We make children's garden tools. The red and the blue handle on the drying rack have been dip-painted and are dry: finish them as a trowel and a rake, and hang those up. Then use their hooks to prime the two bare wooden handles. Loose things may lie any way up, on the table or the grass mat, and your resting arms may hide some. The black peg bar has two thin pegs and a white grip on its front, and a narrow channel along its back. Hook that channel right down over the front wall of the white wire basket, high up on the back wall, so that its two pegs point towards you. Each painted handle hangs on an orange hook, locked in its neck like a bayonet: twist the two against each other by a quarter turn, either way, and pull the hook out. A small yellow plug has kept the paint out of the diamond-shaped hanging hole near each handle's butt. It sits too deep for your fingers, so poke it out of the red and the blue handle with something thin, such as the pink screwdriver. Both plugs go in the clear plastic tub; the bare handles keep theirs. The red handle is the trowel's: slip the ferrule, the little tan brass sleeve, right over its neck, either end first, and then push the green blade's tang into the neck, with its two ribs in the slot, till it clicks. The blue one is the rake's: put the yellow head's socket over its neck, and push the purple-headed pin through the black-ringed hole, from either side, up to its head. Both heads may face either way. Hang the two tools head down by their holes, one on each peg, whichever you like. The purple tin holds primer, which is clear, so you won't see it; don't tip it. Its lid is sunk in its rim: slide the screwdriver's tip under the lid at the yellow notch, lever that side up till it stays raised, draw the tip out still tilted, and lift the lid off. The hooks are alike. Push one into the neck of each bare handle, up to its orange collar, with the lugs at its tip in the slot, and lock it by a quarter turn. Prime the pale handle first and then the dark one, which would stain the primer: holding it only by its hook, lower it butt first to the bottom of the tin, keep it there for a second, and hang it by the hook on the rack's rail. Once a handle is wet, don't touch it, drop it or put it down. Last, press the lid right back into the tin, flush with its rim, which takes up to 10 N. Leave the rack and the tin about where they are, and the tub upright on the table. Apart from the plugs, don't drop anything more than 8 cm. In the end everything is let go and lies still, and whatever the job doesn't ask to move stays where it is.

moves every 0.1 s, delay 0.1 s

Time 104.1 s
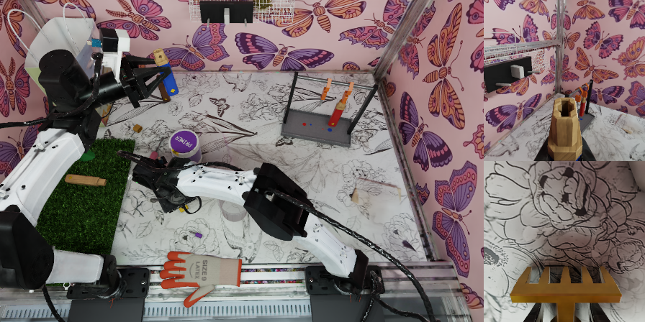C562 R460706328489596524585496553036 L462615362589496546545491411020

R500499500500500500464
R500499500500500500464
R500499499499500500484
R500500498499500500490
R500500498499500500490
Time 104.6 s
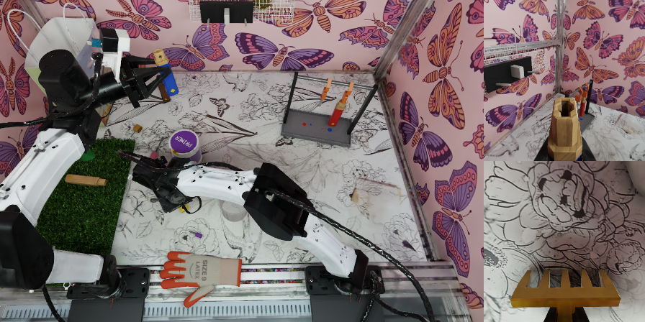C562 R460705329489596525585496553011 L462615362589496546545491411020

R500500499499500500490
R503497497499500499490
R505494496498500497490
R504482498498501499490
R502471499498502500490
R503460507500507505490
R505452515500512509490
R512447520502516511490
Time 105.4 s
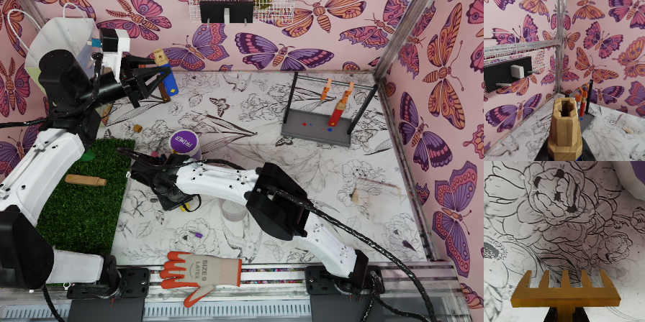C562 R462702329492597524586495551012 L462615362589496546545491411020

R515440523505518512490
R513446518505516511490
R511449517509515511490
R512452518512516511490
R509462515511512509490
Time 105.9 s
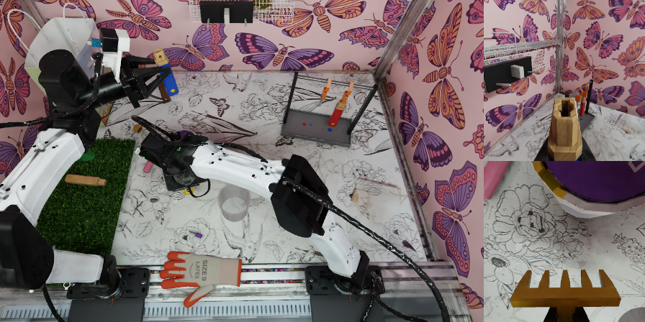C562 R469686336488594531595502532012 L462615362589496546545491411020

R501458520513510513490
R495455526515509517490
R493456534513506522490
R491455539512502526490
R489457542509497529490 L500506498498501501490
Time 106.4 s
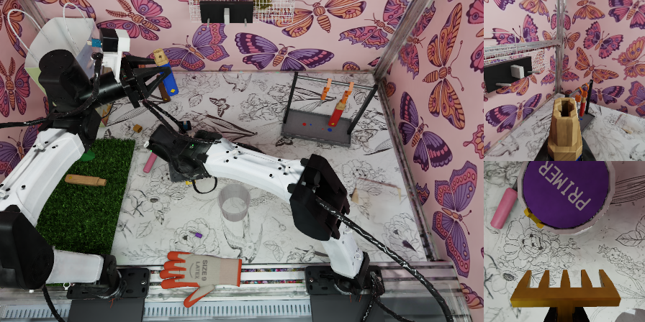C562 R471678343479588542597512523011 L462615362589496546545491411020

R487460539507492530490 L499512495496501501490
R484462533506489529490 L498524490492501502490
R484463527506486529490 L496533486489500502490
R483463520506486526490 L494537482488500502490
R484462514507487523490 L493539480488500502490
